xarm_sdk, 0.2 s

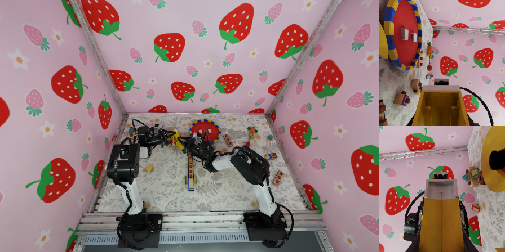R 388 126 155, 58 81 0, -9 6 -99, 38. L 427 159 154, 40 -91 -10, 9 -7 99, 38. Camera -114 86 904, 63 -2 -78, -2 -100 2
right.set_servo_cartesian([387.9, 126.0, 154.7, -90.2, 5.9, -35.5])
right.set_gripper_position(351)
left.set_servo_cartesian([426.6, 158.6, 154.0, 95.6, 2.8, 24.0])
left.set_gripper_position(348)

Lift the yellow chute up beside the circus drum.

right.set_servo_cartesian([387.9, 126.0, 154.9, -90.2, 5.9, -35.5])
right.set_gripper_position(0)
left.set_servo_cartesian([426.6, 158.6, 154.2, 95.6, 2.9, 24.0])
left.set_gripper_position(0)
